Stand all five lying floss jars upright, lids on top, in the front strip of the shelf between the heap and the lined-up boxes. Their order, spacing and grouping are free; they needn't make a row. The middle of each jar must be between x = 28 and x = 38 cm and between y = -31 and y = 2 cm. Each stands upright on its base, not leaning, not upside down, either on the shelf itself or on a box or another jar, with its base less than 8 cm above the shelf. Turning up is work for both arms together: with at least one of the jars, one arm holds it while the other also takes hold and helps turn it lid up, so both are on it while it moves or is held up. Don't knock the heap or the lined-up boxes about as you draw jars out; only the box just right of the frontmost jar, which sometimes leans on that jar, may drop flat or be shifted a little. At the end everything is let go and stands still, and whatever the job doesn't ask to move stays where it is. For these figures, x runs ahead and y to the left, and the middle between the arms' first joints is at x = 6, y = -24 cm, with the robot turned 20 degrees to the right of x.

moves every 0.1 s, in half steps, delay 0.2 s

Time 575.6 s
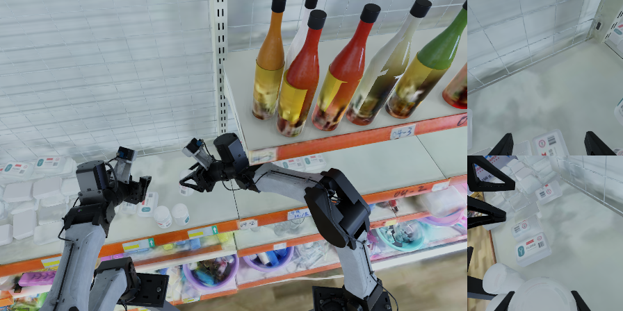C556 R470693360413549509526530592049 L433688362516565575597505476064

R531494466534500489490 L435520502476482523500
R523496445529500494490 L435520502476482523500
R523502431525500496490 L432520508476482523500
R513504439524500500490 L424522510472480526500
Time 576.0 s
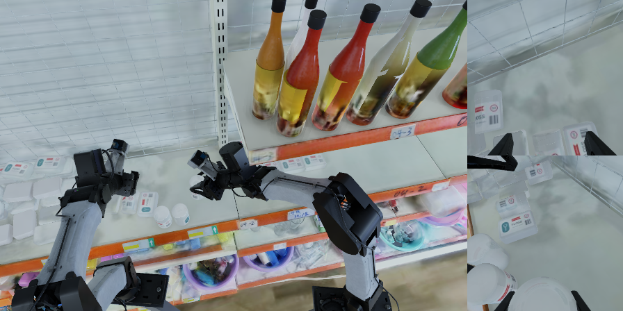C556 R477699355419556516528513595049 L422691364499574567598513486064

R505506456524502504490 L416522509469478528500
R502498476521504505490 L428518505474482522500
R494504489515504506490 L433524502477482521500
R488504502513504510490 L439530499477484519500
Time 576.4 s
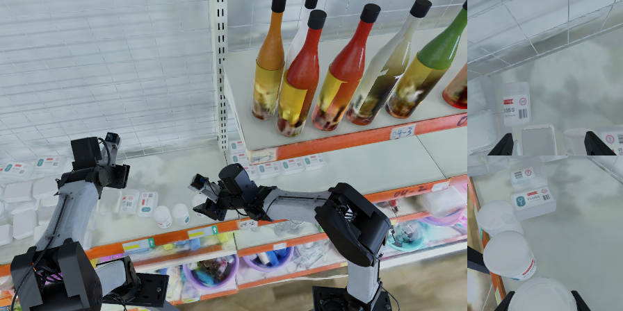C556 R478706344422560518526505596049 L411693368484581557597523494064

R487510506511504510490 L445528500477486515500
R494522501505502505490 L458532500482490509500
R499524496 L468530499489494506500
R501514494 L478530499491496503500
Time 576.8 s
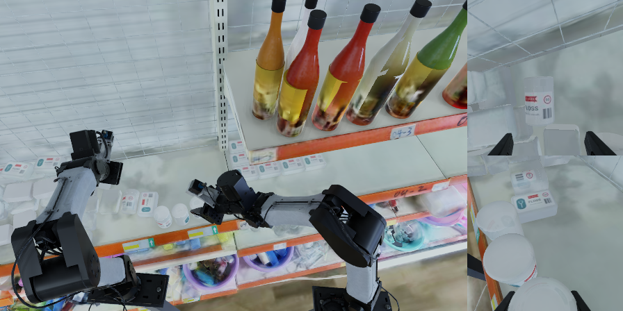C556 R476707345420556522527501596048 L403698370474584547595530499064

R501508496 L482528501494498501500
R503510494 L486526500
R505512495 L488522498
R505510495 L490524497
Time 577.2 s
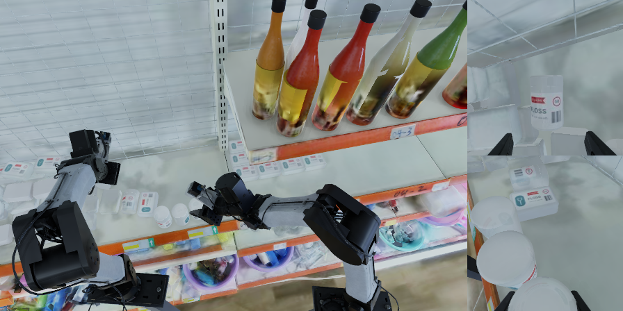C556 R475709345420555522527500596048 L401701370473585545595531500064

R507510493 L493528495494500499500
R507510493 L493534493492500497500
R507510493 L496534489490500497500
R507510493 L498528488492500497500
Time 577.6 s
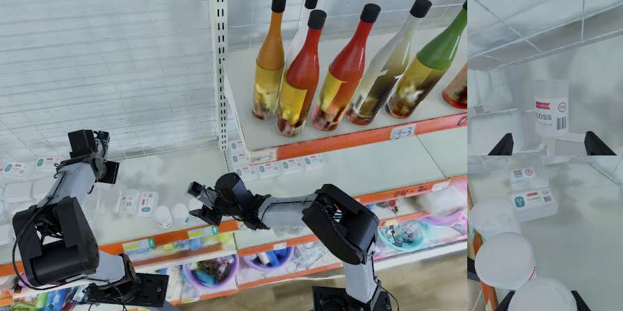C556 R475709345420555523527500596048 L399702372472584546595531501064

R507510493 L502522488492502497500
R507510493 L502520488494502497500
R507510493 L502522488492502497500
R507510495 L502522486492502497500
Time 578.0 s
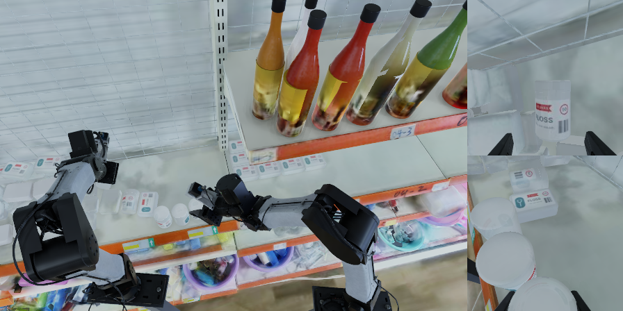C556 R475709345419553523527499596048 L399703372472585545595531501064

R507510495 L504520486492502497500
R507510493497500495490 L503514490
R507510495 L503508494
R507510495 L503506496
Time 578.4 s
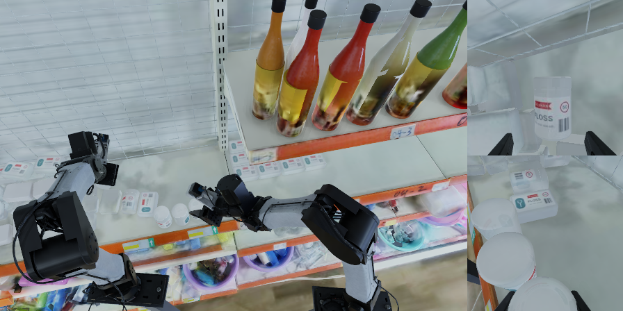C556 R475709345419553524527499596048 L398705371472586543595531500064

R507510495 L503504496
R507510495 L503502496
R507510495 L503502496
R505510495 L503502496
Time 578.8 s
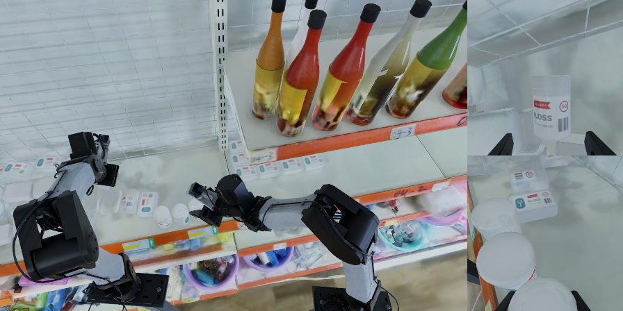C556 R475709345419553524527499596048 L398705370473586543595530500064

R505510495
R505510497
R505508497
R505508497
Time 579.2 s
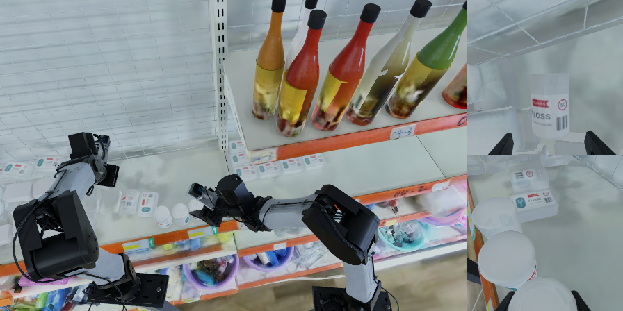C556 R475709345419553523527499596048 L399705370473587542595530499064

R503508496
R502508498
R502506498
R502506498
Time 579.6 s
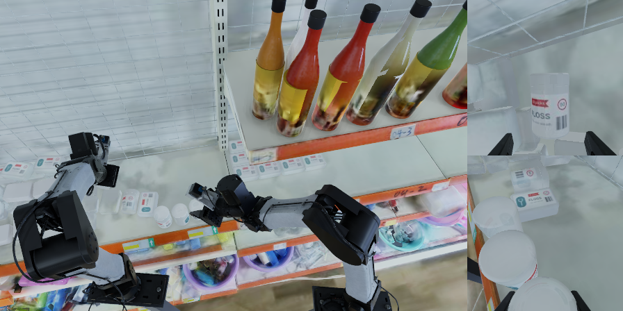C556 R475709344419554523527499596048 L399706370473587542595530499064

R500504500
R500504500
R500504500
R500504500
R500504500
R500504500
R500504500
R500504500
R502504500
R500504500498500500525 L496504514504500503500
R500504500498500500525 L492510527508500503500
R500502500500500500522 L486530540508500503500
R484468514508502511500 L483548548508500503500
R477438521513502520500 L481556542504500503500
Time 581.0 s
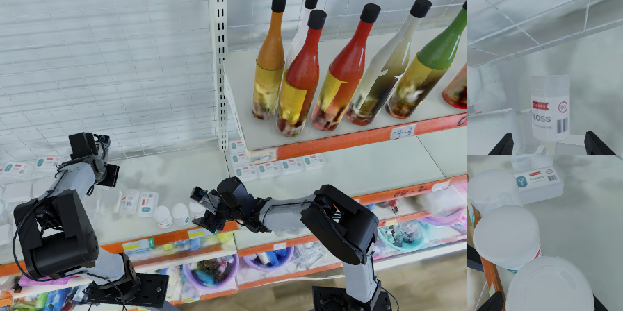C556 R479717341425563519527504596072 L398707372473586543595530500064

R477434521515502521500 L482552538
R491422517513500520500 L483534530506500503500
R506412511513500520500 L486524524504500503500
R519398511509500522500 L489512517
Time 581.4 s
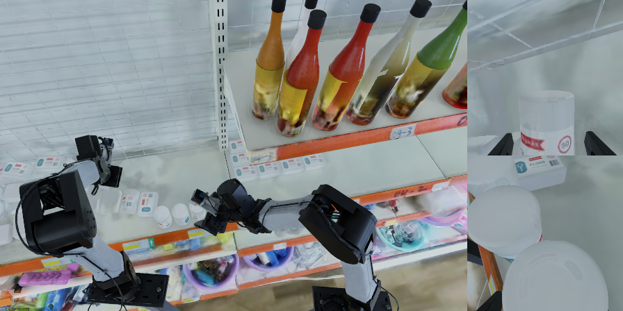C556 R479717341425563519527503596072 L397717376473587541596530499064

R523394508505500523500 L492506511
R511406518492500527500 L493500509
R501422520481500529500 L493500509
R486434522471498532500 L493500507502498500460
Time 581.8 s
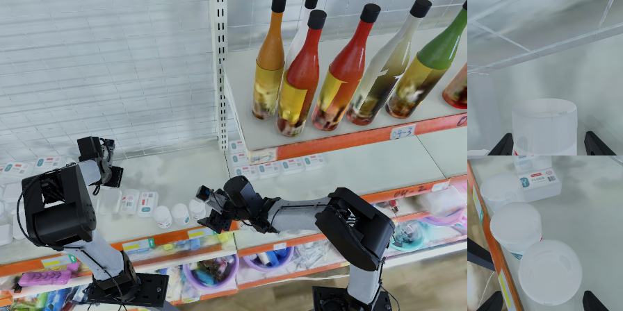C556 R483707342422559521528504596072 L396719376473587542595530499064

R478432525466498535500 L493500507502498500460
R467426527466496539500 L493502505502500500460
R467432527464496539500 L493502505502500500460
R470438526464496539500 L495502505500500500460
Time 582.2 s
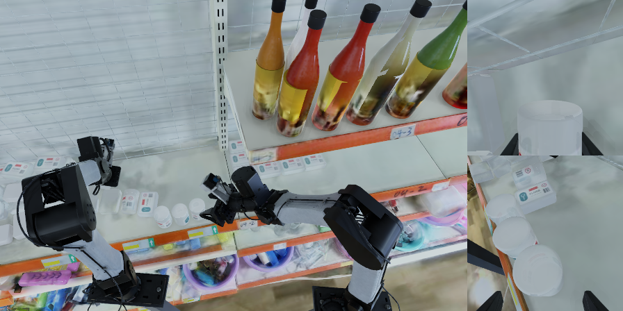C556 R484703345417554513529524593072 L396719377473587542595530499049

R469436528466496539500 L497502504
R469428532467496542500 L500496502
R469424534467496542500 L502488500
R469422534467498542500 L507464497500502498490
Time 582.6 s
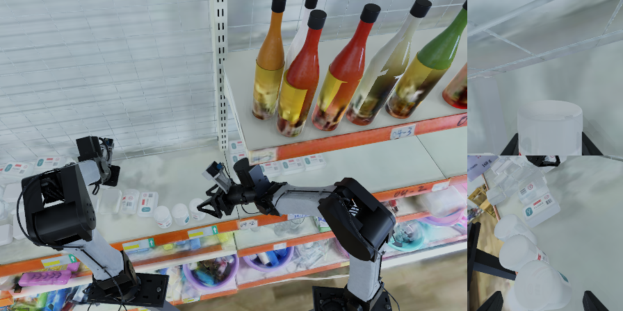C556 R482701348411546503527547584072 L395719377473586543595530500049

R470422534467498542500 L511440496501504496490
R473424532469496542500 L529416494505512493490
R477424533474496540500 L544398493510516489490
R482430528482496536500 L541412494510516489490
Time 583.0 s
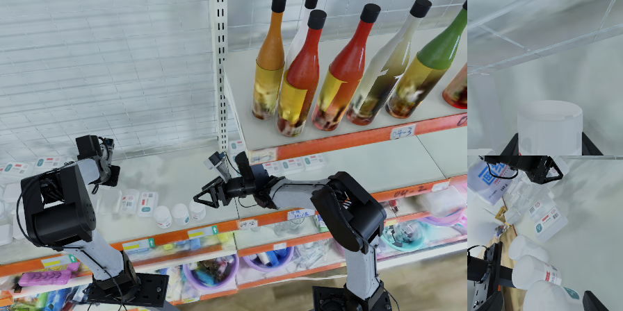C556 R479697351406534497522568570072 L397716376476588541596528498049

R482430526487496532500 L561432487508518487490
R482428526487496532500 L576450481506522485490
R484430528487498532500 L589454475507524483490
R488432528487498532500 L600454471509526483490
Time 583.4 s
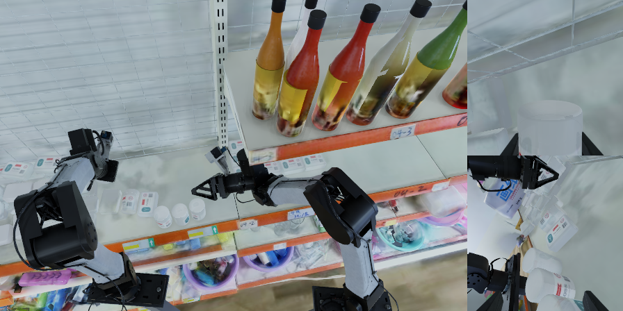C556 R477694354403524493516580558072 L403705375483587547597523493049

R490434529487498532500 L602460467507526481490
R487432530487498532500 L602464465505526481490
R488432528487498532500 L601466465505526479490
R490432527489498531500 L601466463505524479490
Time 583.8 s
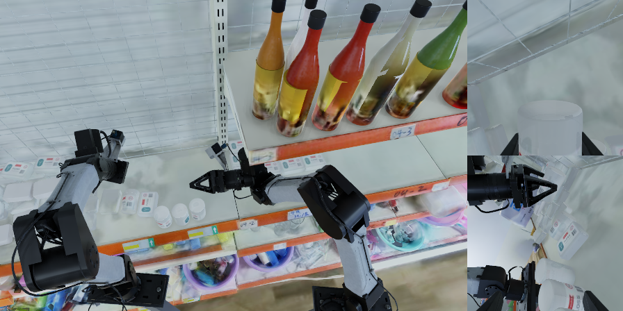C556 R475692357401515492510588546072 L416699372496585552597516480049

R492432527489498531500 L601466461508524477490
R488434524494498527500 L601464463508524477490
R484438522498500526500 L601464463508524477490
R483442518503500523500 L599466465506524477490
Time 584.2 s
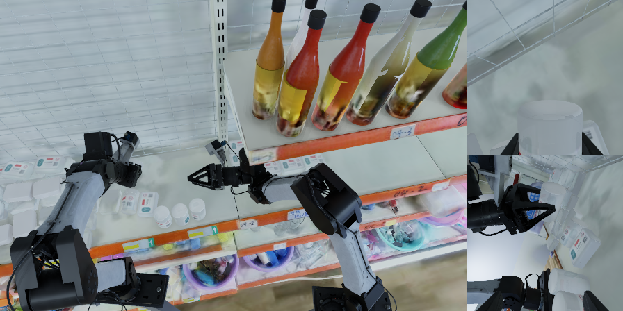C556 R473689359401506492503594533072 L430694368510583555594509468049

R488448514507500519500 L571476471503516480490
R488454512509500518500 L563478471503514482490
R484458510512500516500 L557480474502512484490
R481460507514500514500 L561478473504514484490
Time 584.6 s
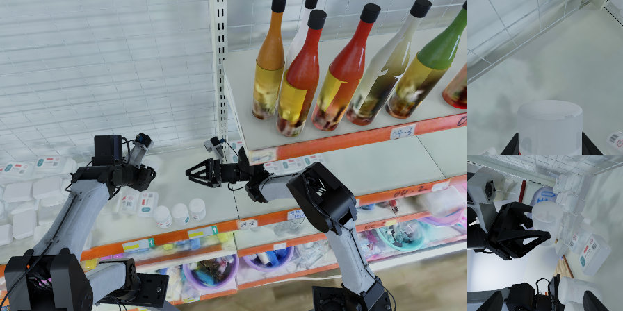C556 R471687361400501492499596528072 L441690365522580555591502459049

R481460505514500512500 L554476476504512486490
R485460506514500512500 L546480479504510488490
R486464510514502512500 L537482481503508490490
R490468513513502510500 L531484483503506490490
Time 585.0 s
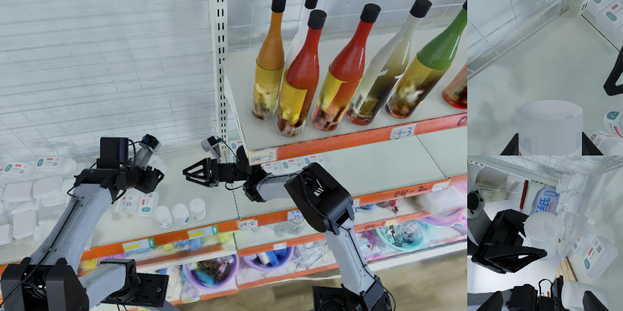C556 R469686361400500491497596529072 L449688363530578555589499454049

R490472511513502510500 L529484482503506490490
R488472510513502510500 L529486482503506490490
R488470510513502510500 L531484483503508490490
R488470510513502510500 L529484484503508492490
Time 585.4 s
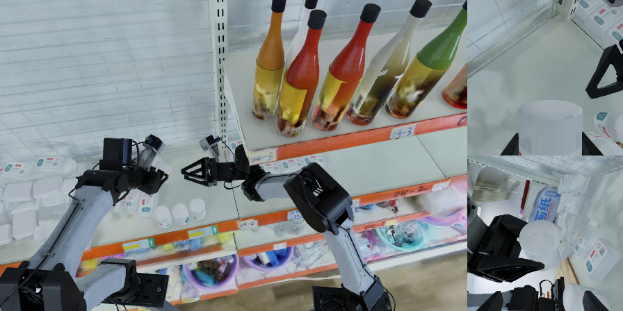C556 R468686361400500491497596529072 L452687362533577555587497452049

R491470509513502510500 L524486488503506492490
R493470509513502510500 L518486489503504494490
R495472509513502510500 L514486490503502494490
R495472509513502510500 L514486490503502494490
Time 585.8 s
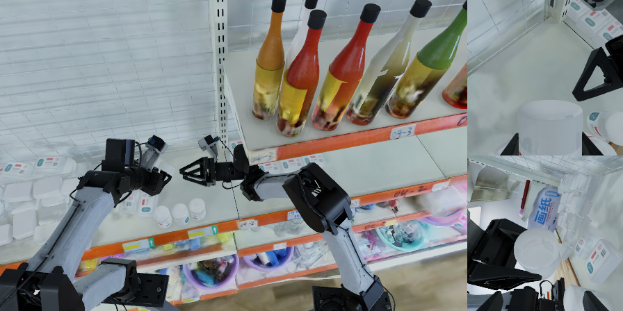C556 R467686361400500490497596529072 L454687361535577554586496450049

R496470512513504510500 L512488490503504494490
R497472508513502510500 L512488490503504496490
R499478506511502508500 L511490492
R500484502507500505500 L507496493
